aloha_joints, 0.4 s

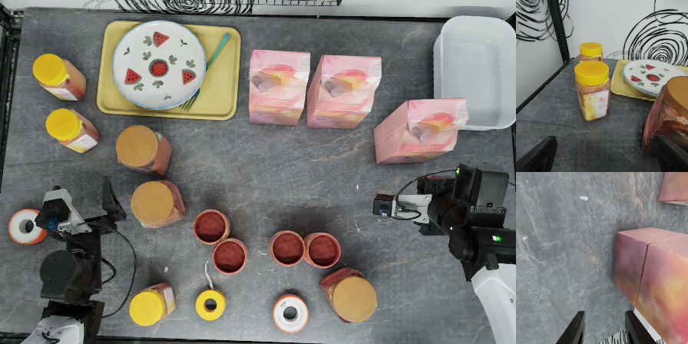R joints -3 90 60 -35 -1 -96, 368 -317 98, 42 1 -91, 91 4 42, 38. L joints -4 88 12 62 -15 -5, 356 323 109, 95 21 -23, 22 -98 3, 90. Camera 277 3 865, 15 -1 -99, 2 -100 1
[-0.067, 1.535, 0.201, 1.090, -0.255, -0.084, 1.00, -0.060, 1.566, 1.049, -0.611, -0.023, -1.672, 0.43]

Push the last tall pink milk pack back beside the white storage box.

[-0.067, 1.535, 0.201, 1.090, -0.255, -0.084, 1.00, -0.063, 1.630, 1.109, -0.588, -0.052, -1.690, 0.44]
